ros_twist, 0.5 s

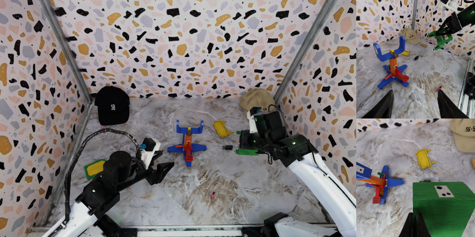R 294 -205 252, 66 14 -74, 4 -99 -15, 5. L 198 95 258, 57 -78 -27, -77 -62 17, 61. Camera -139 70 867, 65 -3 -76, -2 -100 3

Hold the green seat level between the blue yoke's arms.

right_twist: {linear: {x: -0.002, y: 0.103, z: 0.035}, angular: {x: 0.41, y: -0.22, z: 0.01}}
right_gripper: {position: 0.000}
left_twist: {linear: {x: -0.002, y: 0.000, z: 0.001}, angular: {x: -0.01, y: -0.01, z: 0.01}}
left_gripper: {position: 0.061}
